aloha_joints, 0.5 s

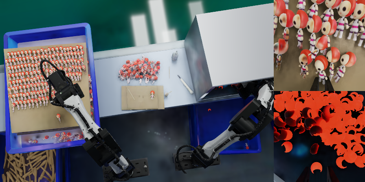R joints -52 122 82 -48 -35 -85, 317 -417 28, 48 33 -81, 56 -83 -1, 26. L joints 28 105 87 -58 1 8, 353 352 129, 22 11 -97, 35 -94 -2, 9. Camera 29 110 1413, 23 -3 -97, -15 -99 0
[0.493, 1.831, 1.518, -1.008, 0.009, 0.133, 0.10, -0.908, 2.127, 1.428, -0.835, -0.615, -1.490, 0.28]

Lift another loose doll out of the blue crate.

[0.505, 1.759, 1.445, -1.011, 0.005, 0.142, 0.06, -0.908, 2.127, 1.428, -0.835, -0.615, -1.490, 0.27]
